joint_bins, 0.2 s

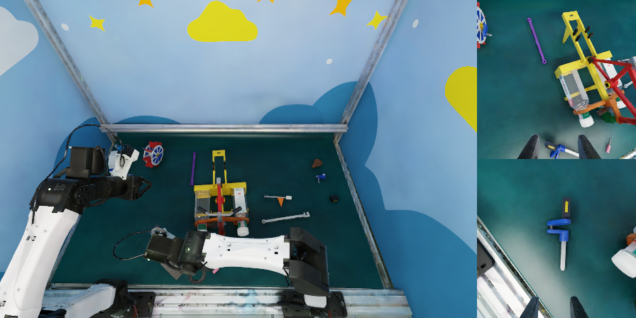R joints 82 106 88 -47 13 26, 114 123 127, 27 36 -89, 78 -62 -1, 27. L joints -5 66 77 -63 20 0, 280 222 279, 55 -38 -74, -29 -92 26, 33. Camera -99 -61 871, 63 -1 -78, -1 -100 0

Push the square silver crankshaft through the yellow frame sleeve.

127 130 108 148 126 125 77 128 128 128 128 128 128 95
